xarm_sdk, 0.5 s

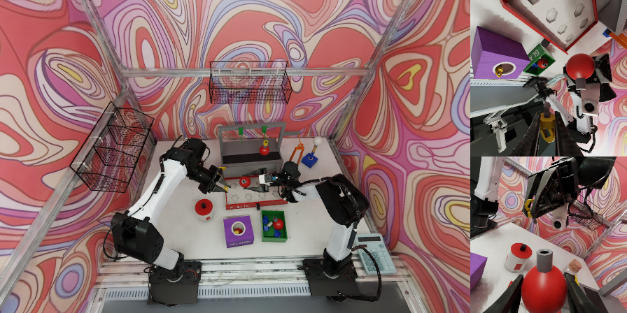R 299 19 198, -8 100 3, 88 6 47, 50. L 238 100 251, -8 -73 -68, 71 -52 47, 18. Camera -140 69 891, 64 -1 -77, -2 -100 -1
right.set_servo_cartesian([298.5, 18.9, 198.1, 86.2, -61.6, -172.0])
right.set_gripper_position(440)
left.set_servo_cartesian([238.3, 100.1, 250.6, 145.6, 34.2, 32.9])
left.set_gripper_position(161)

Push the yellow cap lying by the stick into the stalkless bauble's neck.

right.set_servo_cartesian([295.5, 46.6, 193.7, 88.9, -55.5, -167.4])
right.set_gripper_position(423)
left.set_servo_cartesian([229.0, 70.2, 273.8, 135.1, 36.3, 20.2])
left.set_gripper_position(134)
